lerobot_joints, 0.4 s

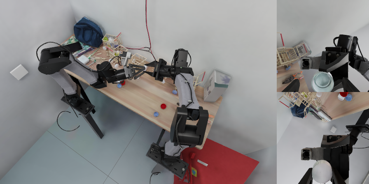R joints 26 91 76 -33 -59 103, 279 -9 267, -7 93 -37, -82 -27 -51, 32. L joints -48 85 25 73 1 -64, 272 7 258, 63 -75 20, -47 -16 87, 72. Camera -186 -247 907, 44 27 -86, 53 -85 0
{"right_j1.pos": 26.1, "right_j2.pos": 90.5, "right_j3.pos": 75.5, "right_j4.pos": -32.5, "right_j5.pos": -59.1, "right_j6.pos": 102.6, "right_grip.pos": 35, "left_j1.pos": -48.0, "left_j2.pos": 85.0, "left_j3.pos": 24.9, "left_j4.pos": 72.5, "left_j5.pos": 1.5, "left_j6.pos": -63.5, "left_grip.pos": 78}

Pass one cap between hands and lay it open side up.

{"right_j1.pos": 26.1, "right_j2.pos": 90.5, "right_j3.pos": 74.9, "right_j4.pos": -32.6, "right_j5.pos": -58.9, "right_j6.pos": 102.9, "right_grip.pos": 24, "left_j1.pos": -48.0, "left_j2.pos": 85.1, "left_j3.pos": 24.9, "left_j4.pos": 72.5, "left_j5.pos": 1.5, "left_j6.pos": -63.5, "left_grip.pos": 26}
